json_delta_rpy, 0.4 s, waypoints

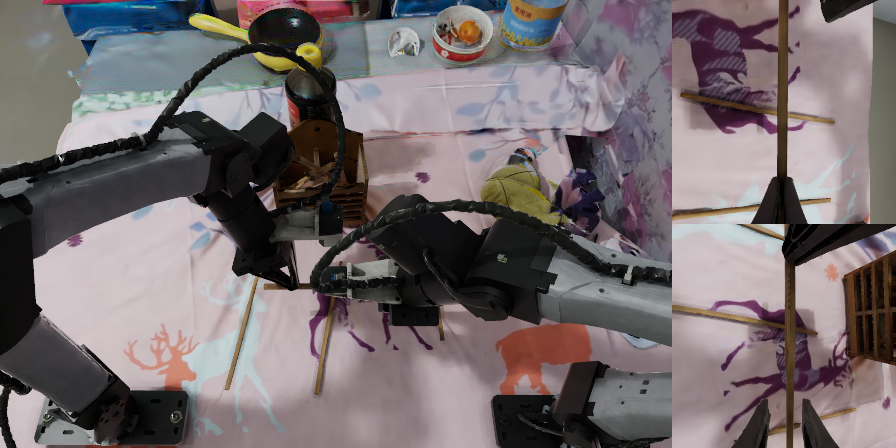R 153 -52 122, 27 40 -88, 96 1 30, 25. L 168 68 105, -36 -42 -83, -92 -1 40, 6. Camera -89 -3 733, 48 1 -87, 1 -100 -1

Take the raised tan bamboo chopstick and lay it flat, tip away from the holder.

{"right": {"position": {"x": 13.3, "y": 16.8, "z": -34.5}, "rotation": {"roll": -0.1, "pitch": 0.2, "yaw": -0.1}, "grip": 0.28}, "left": {"grip": 0.00}}
